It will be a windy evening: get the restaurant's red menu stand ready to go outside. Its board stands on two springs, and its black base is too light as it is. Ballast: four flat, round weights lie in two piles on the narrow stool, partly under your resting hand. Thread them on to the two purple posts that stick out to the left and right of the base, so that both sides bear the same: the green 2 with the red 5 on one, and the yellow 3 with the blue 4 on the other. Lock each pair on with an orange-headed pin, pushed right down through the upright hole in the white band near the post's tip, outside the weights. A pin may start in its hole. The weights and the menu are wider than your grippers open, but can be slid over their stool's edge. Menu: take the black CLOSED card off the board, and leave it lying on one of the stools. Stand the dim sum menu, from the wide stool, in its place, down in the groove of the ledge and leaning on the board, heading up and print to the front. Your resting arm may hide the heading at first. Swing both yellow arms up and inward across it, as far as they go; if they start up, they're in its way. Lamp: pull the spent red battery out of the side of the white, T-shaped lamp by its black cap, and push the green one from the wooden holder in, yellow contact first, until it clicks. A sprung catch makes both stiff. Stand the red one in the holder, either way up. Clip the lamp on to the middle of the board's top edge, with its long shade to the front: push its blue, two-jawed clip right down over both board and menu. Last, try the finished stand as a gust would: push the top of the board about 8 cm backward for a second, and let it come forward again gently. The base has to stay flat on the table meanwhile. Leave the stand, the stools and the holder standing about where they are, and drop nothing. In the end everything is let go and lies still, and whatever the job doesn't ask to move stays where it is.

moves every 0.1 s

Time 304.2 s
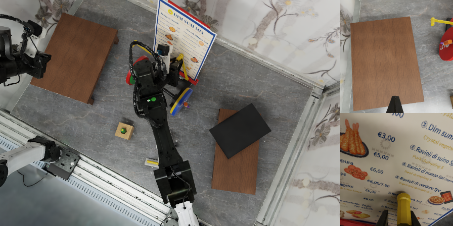C580 R507713337557540572582465455025 L403686330527582550589498454000

R492483487504500504500
R491480488505500504500
R493477489505500504500
R497477488505501504500
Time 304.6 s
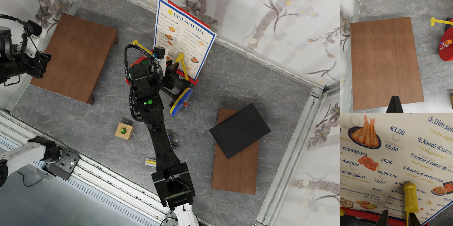C580 R504713335555541573583466457025 L403686330527582550589498454000

R499478487504501503500
R499479487504502503500
R499481489504502503500
R501482491504502502500
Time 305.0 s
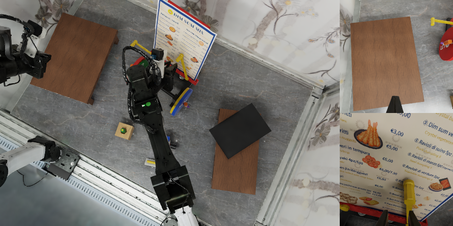C580 R502711333554541573584467457025 L403686330527582550589498454000

R503483492504502502500
R505483493504502502500
R505481493504502502500
R504480494505502502500
